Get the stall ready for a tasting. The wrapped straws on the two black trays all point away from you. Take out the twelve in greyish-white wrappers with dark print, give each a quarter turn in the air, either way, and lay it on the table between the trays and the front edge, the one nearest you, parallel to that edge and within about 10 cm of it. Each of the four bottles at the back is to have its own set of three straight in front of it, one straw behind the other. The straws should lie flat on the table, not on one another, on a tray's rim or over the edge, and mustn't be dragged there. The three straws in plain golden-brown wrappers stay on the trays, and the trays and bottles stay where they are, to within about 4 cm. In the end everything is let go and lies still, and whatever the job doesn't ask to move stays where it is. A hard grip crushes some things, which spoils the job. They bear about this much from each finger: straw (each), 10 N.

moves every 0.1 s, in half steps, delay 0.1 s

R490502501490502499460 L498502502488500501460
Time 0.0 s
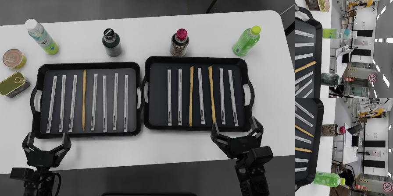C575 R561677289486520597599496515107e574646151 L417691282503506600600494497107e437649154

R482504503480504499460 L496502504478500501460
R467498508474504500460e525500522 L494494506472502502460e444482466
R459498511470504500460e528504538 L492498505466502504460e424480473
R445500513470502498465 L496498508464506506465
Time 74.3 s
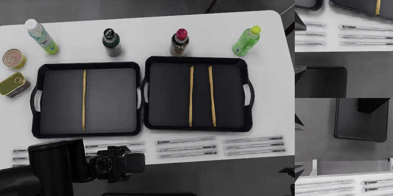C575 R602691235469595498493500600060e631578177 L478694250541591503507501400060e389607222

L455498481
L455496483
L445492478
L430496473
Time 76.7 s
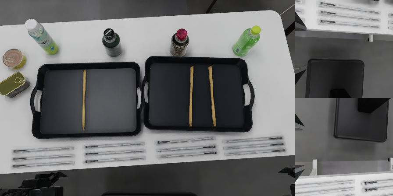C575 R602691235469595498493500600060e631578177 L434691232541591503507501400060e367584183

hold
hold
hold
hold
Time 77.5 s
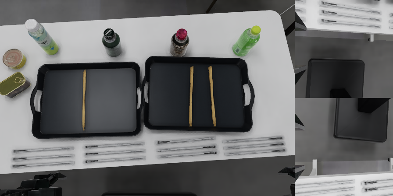C575 R602691235469595498493500600060e631578177 L433691232541591503507501400060e367583182

hold
hold
hold
hold
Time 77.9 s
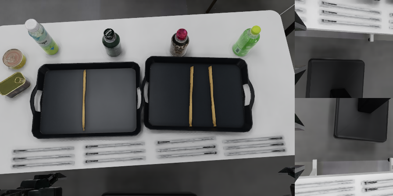C575 R602691235469595498493500600060e631578177 L433691232541591503507501400060e367583182

done
